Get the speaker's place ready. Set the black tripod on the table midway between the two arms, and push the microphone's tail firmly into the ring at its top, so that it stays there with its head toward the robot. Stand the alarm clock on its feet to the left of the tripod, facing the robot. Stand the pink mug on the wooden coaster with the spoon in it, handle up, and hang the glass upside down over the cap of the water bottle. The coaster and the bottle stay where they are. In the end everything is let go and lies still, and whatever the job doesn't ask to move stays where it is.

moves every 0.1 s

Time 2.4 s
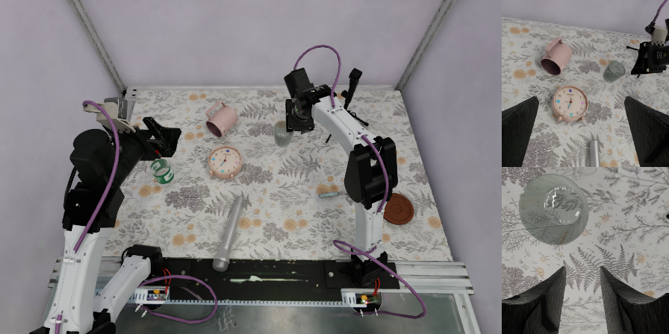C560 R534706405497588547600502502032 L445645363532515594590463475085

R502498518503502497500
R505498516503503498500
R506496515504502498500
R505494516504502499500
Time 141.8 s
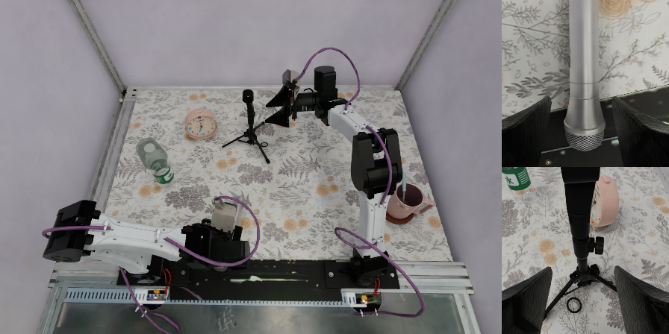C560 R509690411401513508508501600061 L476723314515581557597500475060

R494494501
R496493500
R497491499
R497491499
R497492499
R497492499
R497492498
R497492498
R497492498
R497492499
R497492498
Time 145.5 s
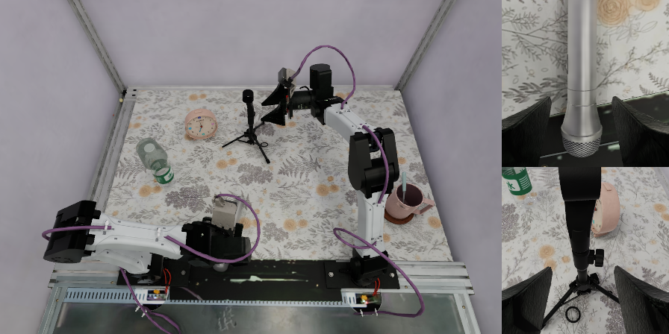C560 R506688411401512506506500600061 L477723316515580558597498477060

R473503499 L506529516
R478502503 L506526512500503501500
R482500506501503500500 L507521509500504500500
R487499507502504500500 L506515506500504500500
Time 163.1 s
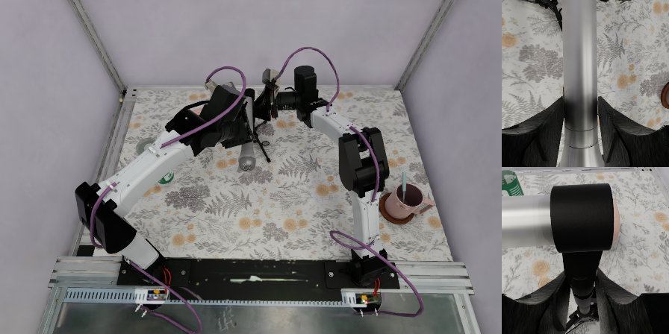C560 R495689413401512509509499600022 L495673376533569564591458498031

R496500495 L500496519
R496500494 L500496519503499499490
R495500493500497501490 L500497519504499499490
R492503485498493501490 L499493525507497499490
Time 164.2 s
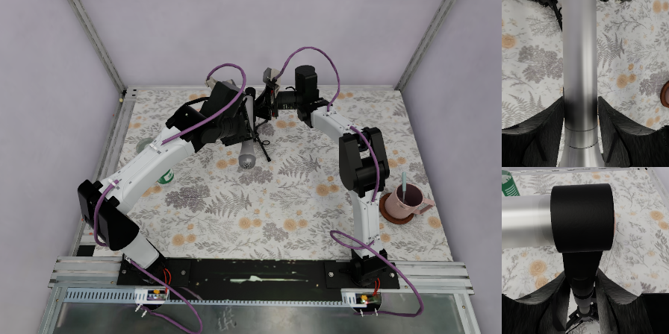C560 R495689414401512510510499599022 L495673377534570563591458498031

R479518440485474501490 L488464563524484494490
R479518440485474501490 L488464563524484494490
R479518440485474501490 L488464563524484494490
R479518440485474501490 L488464562524484494490
R479518440485474501490 L488464562524484494490
R479518440485474501490 L488464563524484494490
R479518440485474501490 L488464563524484494490
R479518440485474501490 L488464563524484494490
R479518440485474501490 L488463563524484494490
R479518440485474501490 L488464563524484494490
R479518440485474501490 L488464562524484494490
R479518440485474501490 L488464562524484494490
R479518440484474501490 L488464562524484494490
R500500500500500500490 L500500500500500500490
hold
R499501498 L499499502
R498501497 L499499503
R498501497 L498499494501501500490
R498501497 L496499486501502500490
R498501497 L495500479501503500490
R498501498 L494499475501504500490
R498501499 L497496477502504499490
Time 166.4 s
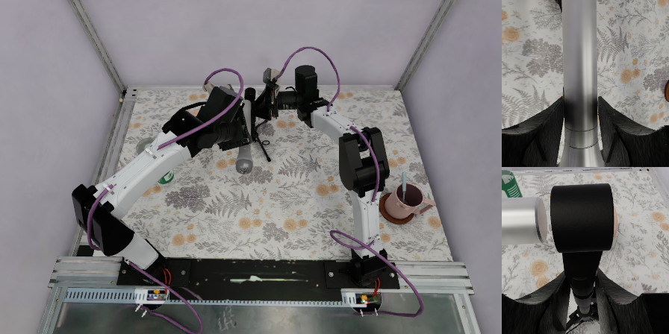C560 R495689413401512509509499600022 L493674373534570562591459497031

R498501499 L499496481502504499490
R499501499 L499500484501503499490
R498501499 L500501490
R498501499 L502500495
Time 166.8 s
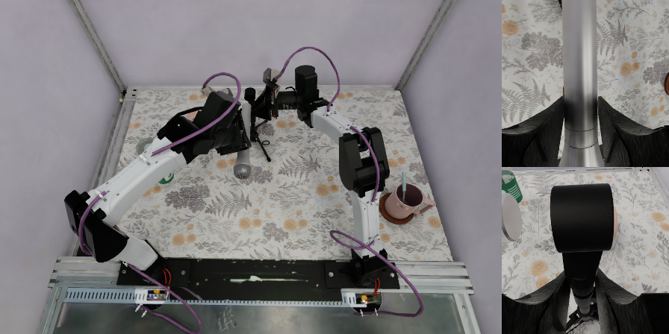C560 R495689413401512509509499600022 L493673370536570562591458495031

R498501499 L503498500
R499501499 L504498503501500500490
R499501499 L504498504
L504498506
L504497506
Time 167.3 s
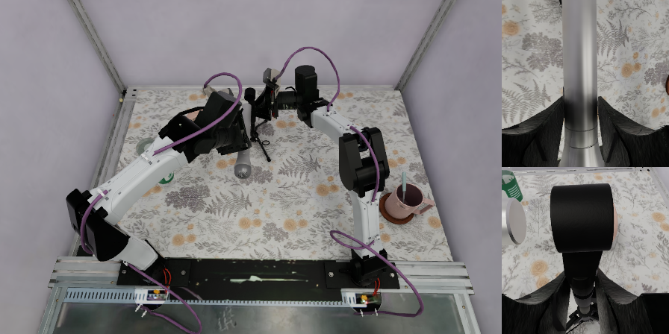C560 R495689413401512509509499600022 L493674371535571562591459496031

L504495505
L504494504
L504494502
L503495502
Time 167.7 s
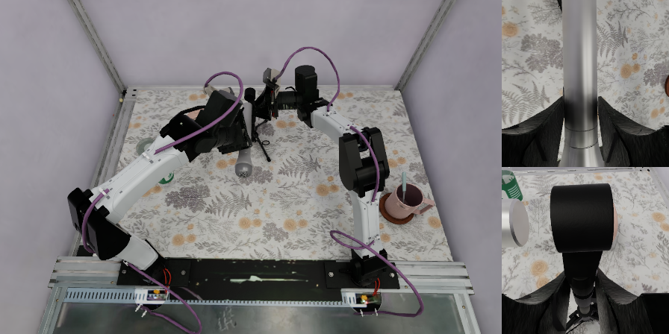C560 R495689413401512509509499600022 L493674371535570562591459495031

L503496502
L503496502
L503496502
R502501502 L503496502
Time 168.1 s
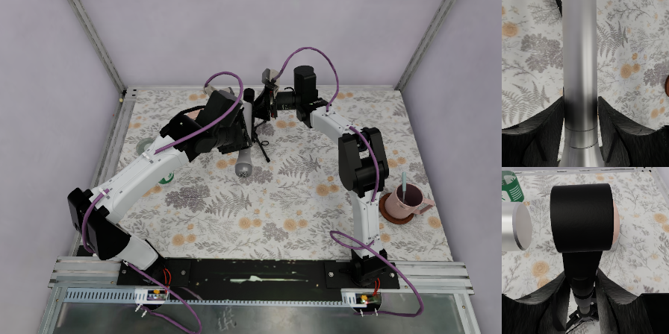C560 R494689413401512508508499600022 L493674371535570562591459495031

R502501502 L503496502
R502501502 L503496502
R502501502 L503496502
R502501502 L503496501
R502501502 L502498501
R501501502 L501499500
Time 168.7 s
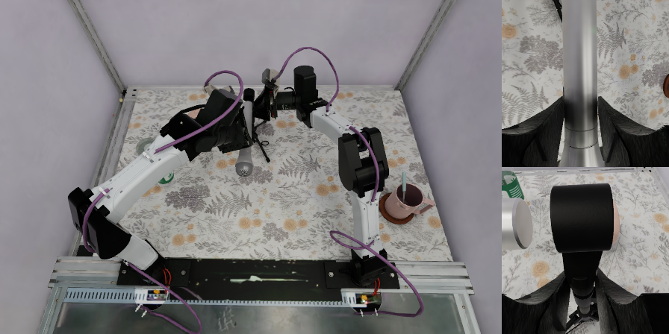C560 R494689413401512508508499600022 L494673372535570562591458495031

R501501502
R501501502
R500501500 L501498503501500499490
R499502498500499500490 L501497506
R498502497 L502497508501499499490
R498502497 L502496510
R498502497 L501496510
R498502497 L500496509501498499490
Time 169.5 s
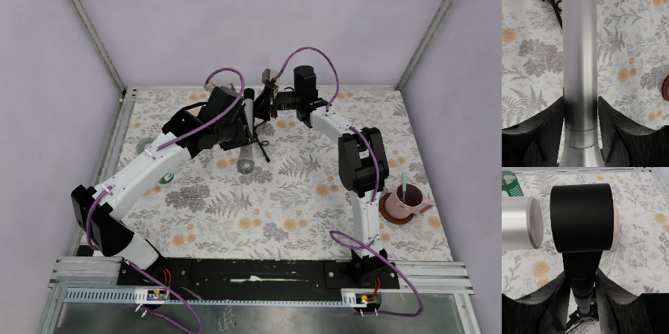C560 R494689413401512508508499600022 L494672374535570563591458496031

R498502497 L500497507
R498502497 L500497504
R498502497 L499498504
R499502498 L499498503
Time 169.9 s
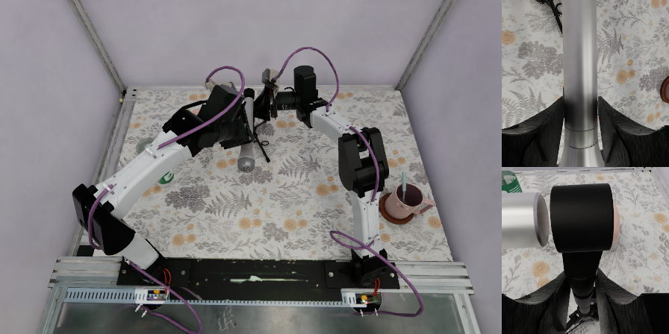C560 R494689413401512508508499600022 L495672374535569563591458496031

R499502497 L498499503
R499502498 L498499503
R499502498 L498499503
R499502498 L499499503
R499502498 L499499502
R499502498 L499499502
R500502498 L499499502
R500502498 L499499502
R500502498 L499499502
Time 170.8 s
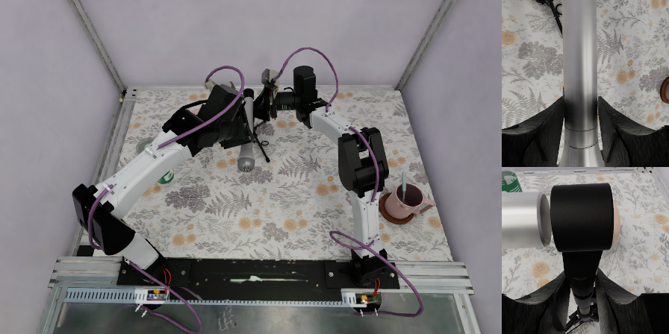C560 R494689412401511508508498600022 L495672375535569563591458496031

R500502498 L499499502
R500502498 L499499502
R501502499 L499499502
R501502499
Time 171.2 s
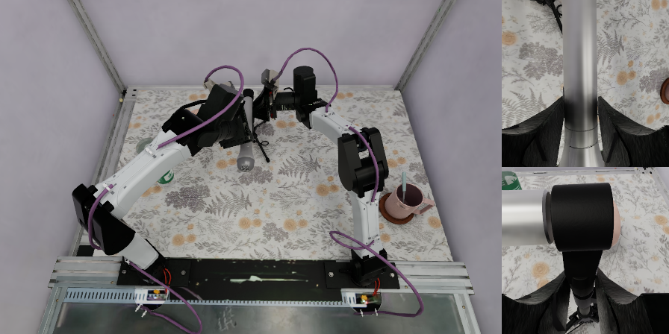C560 R494689412401511508508498600022 L494672375535569563591458497031

R501502499
R501502499
R501502499
R501502499
R501502499
R501502499 L501499505
L501499509
L501499513
L501499514
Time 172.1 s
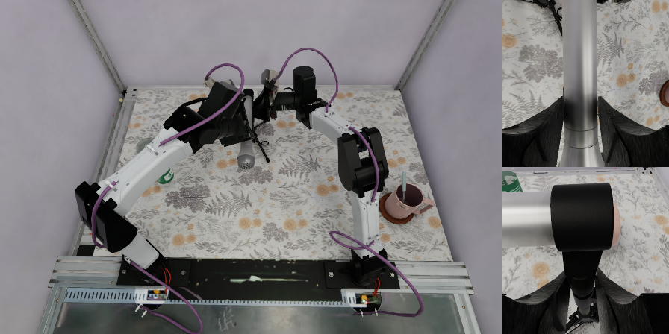C560 R494689412401511508508498600022 L494672377534569563591458498031

L500498514
L500498513
L500498511
L500498510
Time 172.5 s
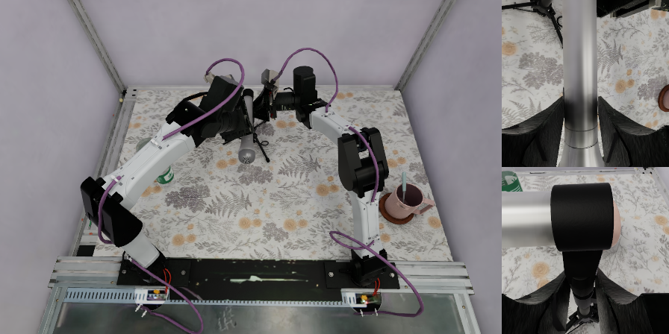C560 R494689412401511508508498600022 L495672381534569564590457498031

L499498507
L499497506
R498505492496496500490 L499493513504499499490
R495508485494493499490 L498488520508497498490
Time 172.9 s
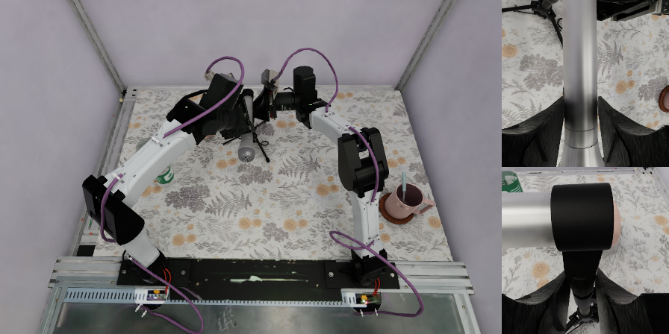C560 R494689412401511508508498600022 L495672382534570563591458498031

R492510477492490500490 L496483525511495497490
R490513469490487500490 L495478532514493496490
R488516462487484500490 L494473539517491496490
R486518455485481500490 L492468545520489495490
R485519451484479500490 L491464549522487494490
R484519447483477500490 L490461552523486494490
R485518451485479500490 L491464549522487494490
R486517456486481500490 L492467545520488494490
R488514464488484500490 L494473537517491495490
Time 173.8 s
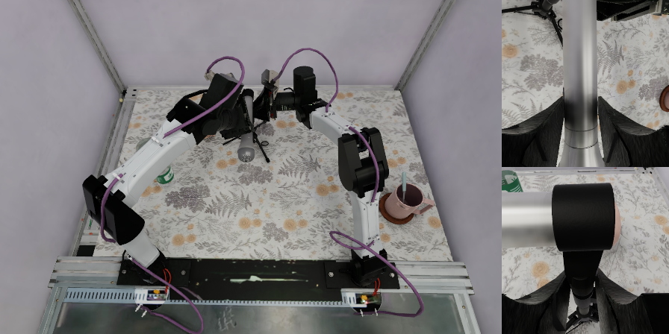C560 R494689412401511508508498600022 L495672382534570563591458497031

R490512472490488500490 L496478531513493496490
R490511472491488500490 L496479530513493496490
R492509478492490500490 L497483525511495497490
R494508483494492500490 L498486520509496497490
R495506486495494500490 L498488517507497498490
R496506489495495500490 L499490514506497498490
R497505491496496500490 L499492512505498498490
R498504493496497500490 L499493509504499498490
R499503496497498500490 L500495507503499499490
R500502498498499500490 L500496504502500499490
R500501500 L500497503
L500497503
L500498503
L500497503
L500497503
L500498503
L500497503
L500497503
L500497503
